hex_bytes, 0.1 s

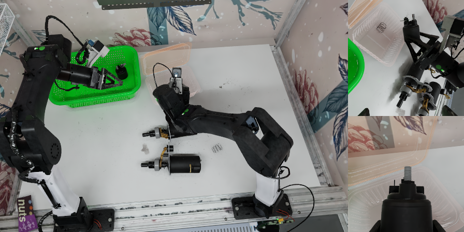R -3 716 490, 2 41 91, 100 4 -4, 50. L -209 616 440, 80 58 14, 56 -65 -51, 76. Camera 847, -1 89 45, 100 1 0

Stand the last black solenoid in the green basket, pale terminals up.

82B7777B98528507DBEC38008008008008008002F7
